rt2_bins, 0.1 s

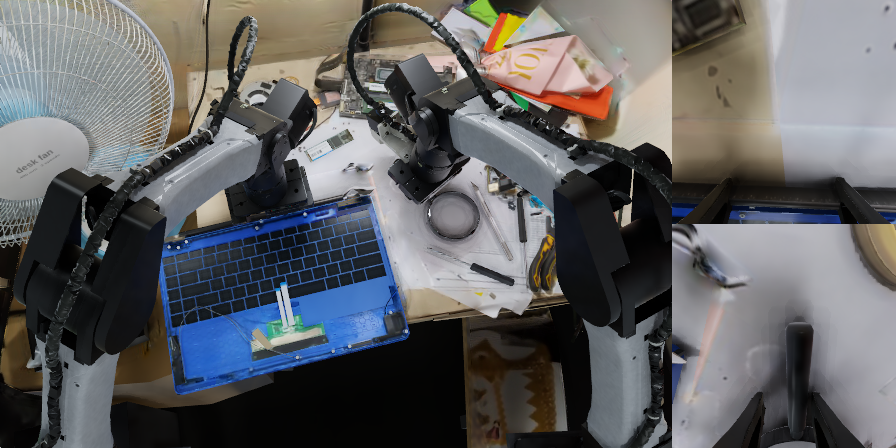R 396 -122 14, 8 3 -100, 63 -78 2, 35. L 371 98 5, 5 0 -100, 21 -98 1, 74. Camera 29 17 810, 36 -1 -93, -4 -100 0

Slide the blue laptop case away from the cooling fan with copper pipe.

0 118 133 132 123 120 133 156 127 132 136 128 128 127 52
